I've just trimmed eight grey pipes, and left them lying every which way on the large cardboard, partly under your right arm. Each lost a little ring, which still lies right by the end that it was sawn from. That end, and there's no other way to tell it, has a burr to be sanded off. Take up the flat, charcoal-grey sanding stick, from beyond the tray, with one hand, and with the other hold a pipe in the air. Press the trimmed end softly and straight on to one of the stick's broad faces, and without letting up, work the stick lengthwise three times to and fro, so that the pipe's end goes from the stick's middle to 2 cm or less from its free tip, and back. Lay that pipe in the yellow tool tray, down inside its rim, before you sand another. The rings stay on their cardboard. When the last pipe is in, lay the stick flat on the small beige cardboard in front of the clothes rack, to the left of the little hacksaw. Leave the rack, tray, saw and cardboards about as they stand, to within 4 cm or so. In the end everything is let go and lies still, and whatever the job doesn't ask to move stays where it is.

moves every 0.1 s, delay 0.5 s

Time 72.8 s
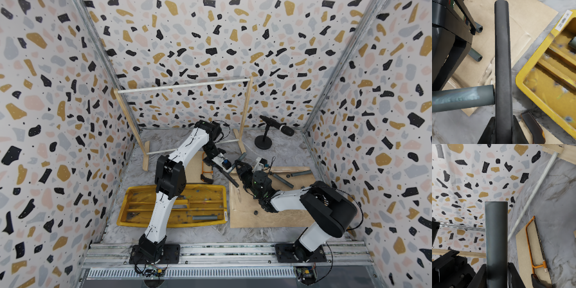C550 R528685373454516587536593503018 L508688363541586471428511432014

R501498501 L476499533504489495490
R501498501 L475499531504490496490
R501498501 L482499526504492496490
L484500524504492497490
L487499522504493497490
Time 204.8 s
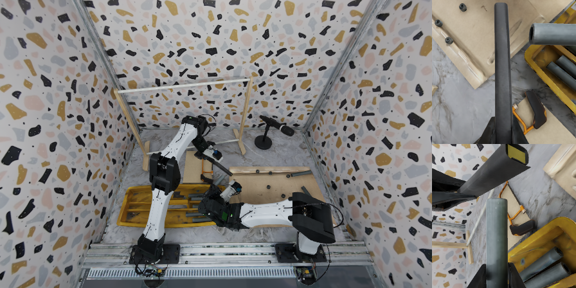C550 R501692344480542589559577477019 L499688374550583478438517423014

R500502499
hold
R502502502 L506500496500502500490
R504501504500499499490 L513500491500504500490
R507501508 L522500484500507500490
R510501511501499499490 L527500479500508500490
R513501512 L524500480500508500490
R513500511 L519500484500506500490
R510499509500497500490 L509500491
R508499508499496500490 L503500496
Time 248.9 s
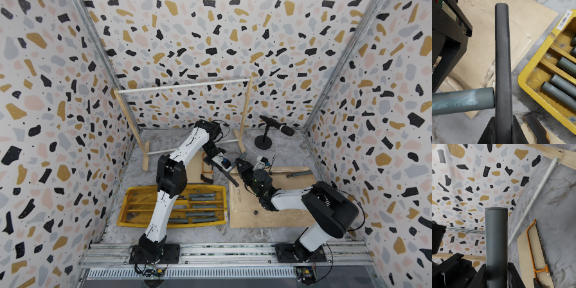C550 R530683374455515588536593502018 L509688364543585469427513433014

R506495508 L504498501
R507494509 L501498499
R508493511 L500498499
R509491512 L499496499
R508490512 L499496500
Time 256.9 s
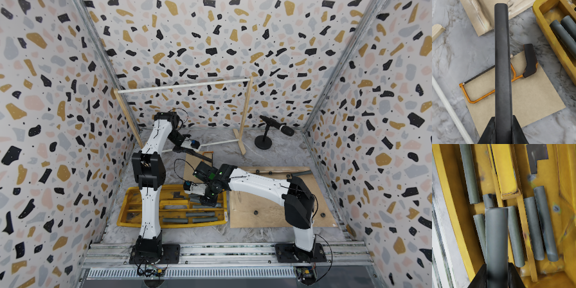C550 R489696327469595495507508599018 L472687387555583492461517409014

R511538493498499493490
R511533493498499493490
R511532492497500493490
R512532492497500493490
R514532492496500492490
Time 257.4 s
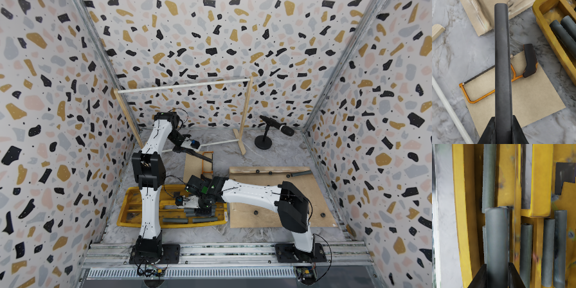C550 R483703322470595500490496599018 L472687387555583492461517409014

R515528491496500492490
R514527491496500492490
R515527491496500492490
R516530491496500492490
R517529490496500491490
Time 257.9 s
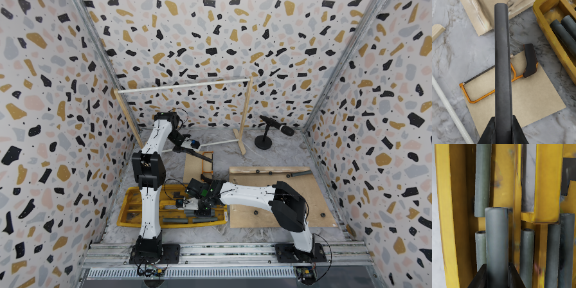C550 R482709323469595502490495599018 L472687387555583492461517409014

R517526490496500491514
R515522490496500492510
R516521491496500492509
R517521490496500491500
R518521490496500491500
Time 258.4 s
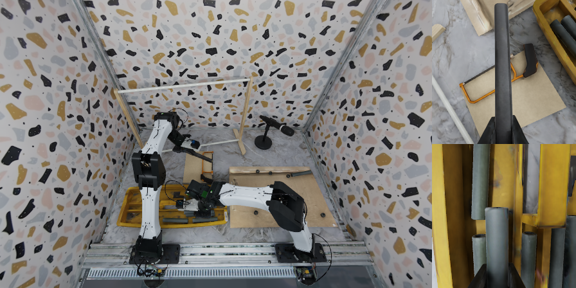C550 R482712323468595502490494599018 L472687387555583492461517409014

R516519491496500491500
R513514493497500493500
R508507495498500496500
R504502497
R504502497
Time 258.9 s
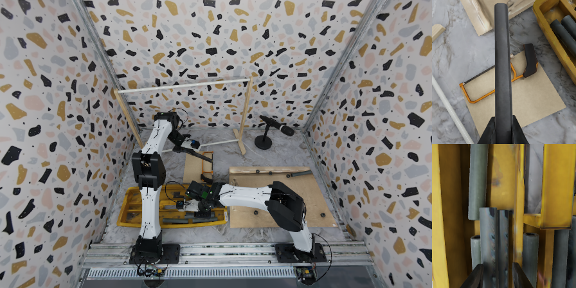C550 R482714323469595502489495599028 L472687387555583492461517409014

R504502497
R504502497
R504502497
R504502497
R504501498
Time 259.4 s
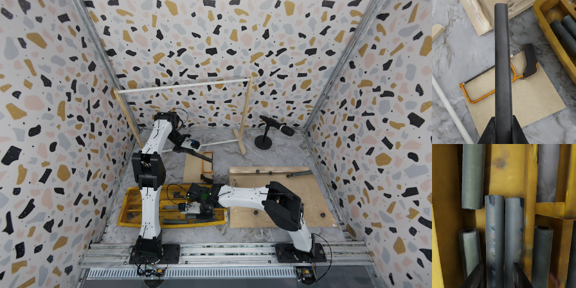C550 R485717322474597500489497599028 L472687387555583492461517409014

R503501498
R502501498
R502501498
R502501498
R502501499
R502501499
R502501499
R502501499
R502501499
R502501499
R502495499
R502489499
R502472499
R500456500499501500500
R506450508500508503500
R506446518503516509500
R512452525504522511500
R518462531505527511500
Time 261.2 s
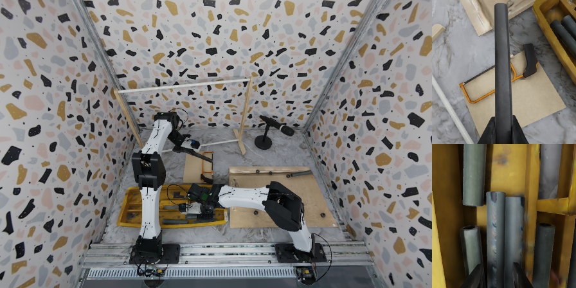C550 R487717321476597499489498599028 L472687387555583492461517409014

R521472535505529511500
R521476536506530511500
R518475537507530512500
R514472539509530513500
R513472541510530513500
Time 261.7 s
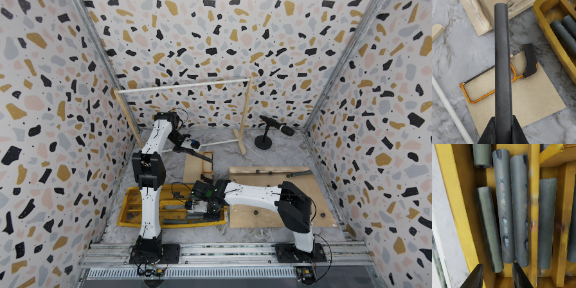C550 R498709319485599496501504600028 L472687387555583492461517409014

R515473541510531513500
R516474541510531513505
R518475541511531512505
R518475542511530512500
R519476542512530511500
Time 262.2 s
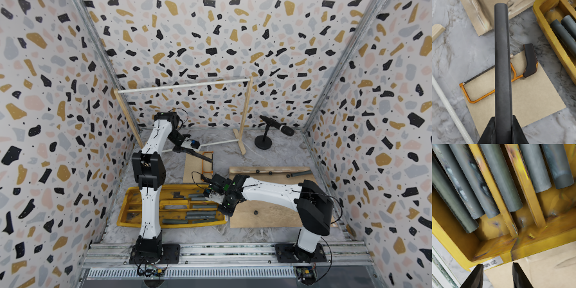C550 R516707324488599499536505593028 L472687387555583492461517409014

R520477543512530511500
R521477543512530510500
R523478543512529510500
R524478543513529510500
R526479542513529509500
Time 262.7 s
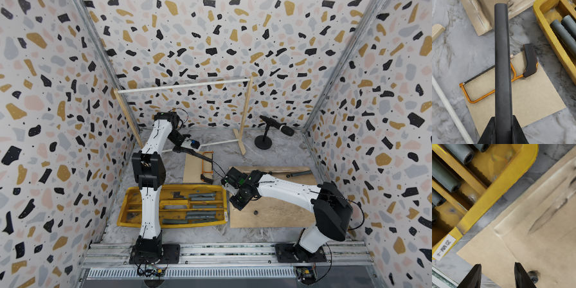C550 R531705331489599505567504574032 L472687387555583492461517409014

R526479542513529508500
R527480544514529507505
R529481543514529507505
R531481543514529506500
R531481544515529506500
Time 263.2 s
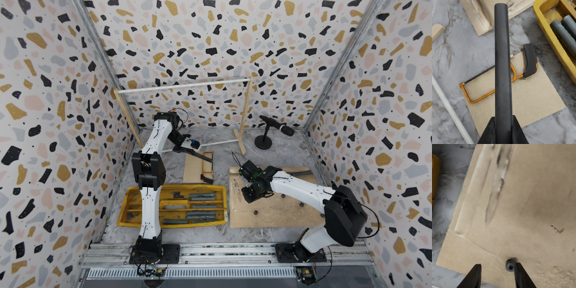C550 R545704337492599509589504545032 L472687387555583492461517409014

R532480545515529505500
R533481545515529504500
R534481546516529504500
R535482546516529503500
R537482547516529502500
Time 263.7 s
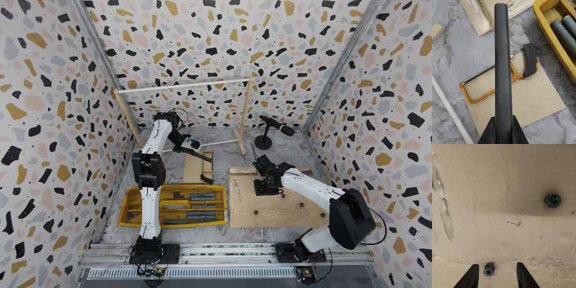C550 R560704343495599512599504511037 L472687387555583492461517409014

R538483548516529501500
R539484550516529500505
R539482553517529500505
R541480554517529499500
R543480554518530499500
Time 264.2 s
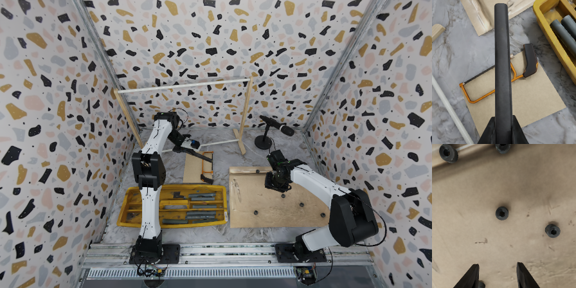C550 R574704349500599514597504475037 L472687387555583492461517409014

R544481553517530498500
R545482552517530497500
R547482552517529496500
R547482550517529496500
R537481544516522495500
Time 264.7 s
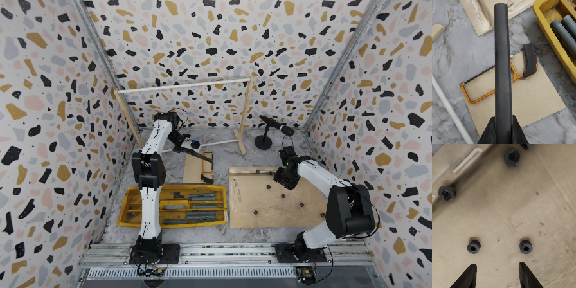C550 R588706355505599513582503443041 L472687387555583492461517409014

R535481542516520495500
R533481541515518495500
R534481541515517495500
R532481537514515494500
R528482533513513494500
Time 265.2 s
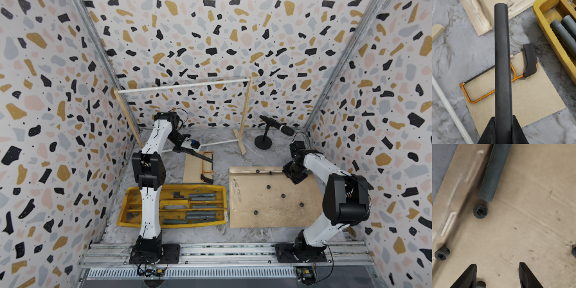C550 R602707362511599511558503418041 L472687387555583492461517409014

R526482532513511494500
R526482532513510494500
R526482531512510494500
R525481531512509494500
R525482531512509494500
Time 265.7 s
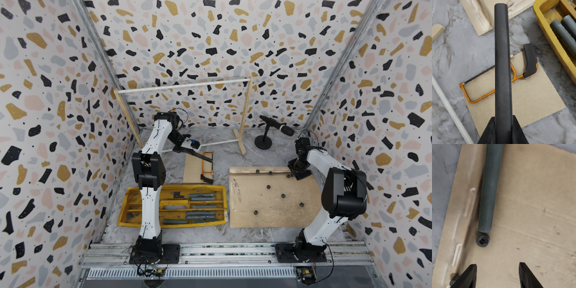C550 R609707367514598511542505409041 L472687387555583492461517409014

R525482530512509494500
R522482528512507493500
R520482527512506493500
R518482526512504493500
R517482526512503494500
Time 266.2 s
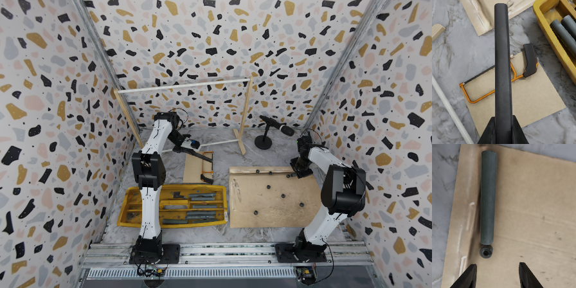C550 R612707369515598510533505406041 L472687387555583492461517409014

R517482526512503494500
R517482526512503494500
R515484525511503494500
R511488520509502496500
R506493513506501497500
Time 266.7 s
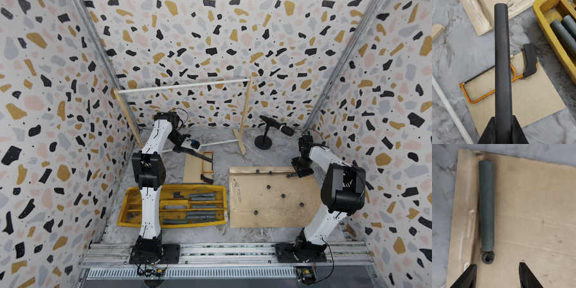C550 R614707370516598510529505404041 L472687387555583492461517409014

R502498506503500499500
R501499502
hold
hold
hold
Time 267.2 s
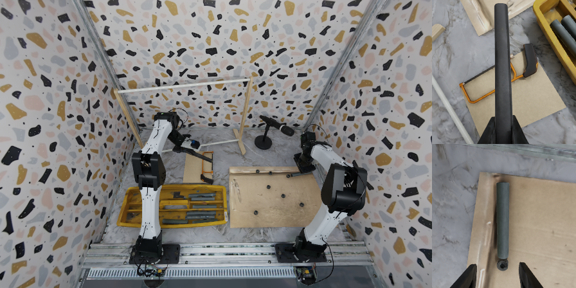C550 R617704375521596518527511404041 L472687387555583492461517409014

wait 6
R502505500
R506509501
R515519504
R522530506
R517529505
R513533504499497501500
R510535505500496501500
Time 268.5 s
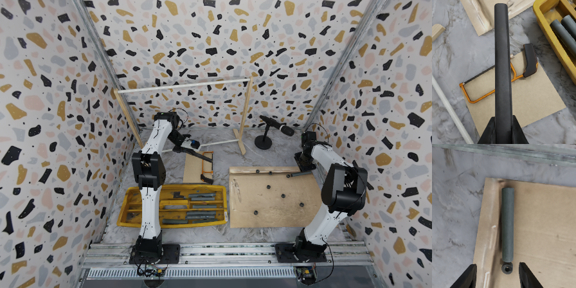C550 R619703377522595520527513405041 L472687387555583492461517409014

R506536505500496502500
R502537503500497502500
R498529503500497502500
R495522503501497501500
R496515504501498501500
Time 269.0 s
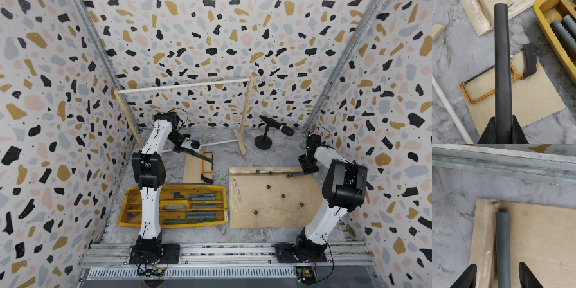C550 R627711378524595519525513404041 L472687387555583492461517409014

R495511502
R495509500
R495509499
R495509499
R494509498
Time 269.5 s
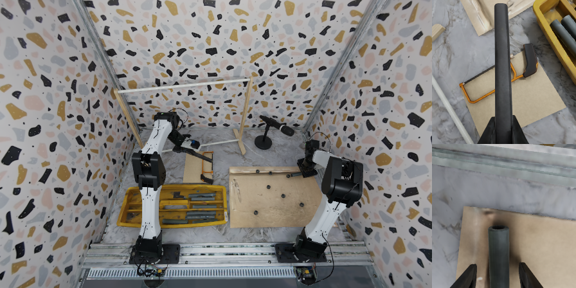C550 R629720379523595519526513404041 L472687387555583492461517409014

R495508498
R496507497
R497507497499499502460
R496507497499499502460
R497505499500499502479
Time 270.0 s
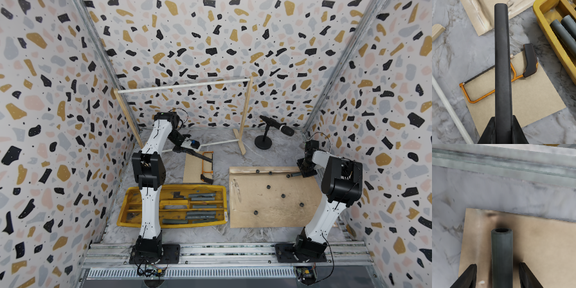C550 R629721380523595520526514404041 L472687387555583492461517409014

R497504500500499501482
R497504499500499501482
R497504499500499501482
R498499499
R498493499
